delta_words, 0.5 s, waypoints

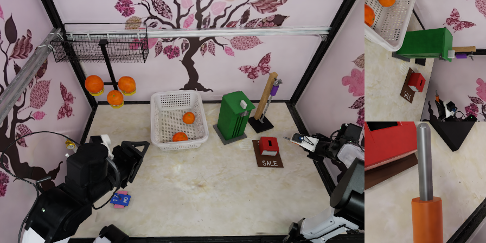R 511 749 510, -19 72 67, 40 -57 72, 15. L -117 504 318, 47 42 78, 39 -89 24, 61. Camera 873, 0 76 65, 100 1 0

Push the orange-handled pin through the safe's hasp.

R left 17 up 57 away 74 tipaway 24 ccw 11 tipright 4 close 15 L right 0 close 1
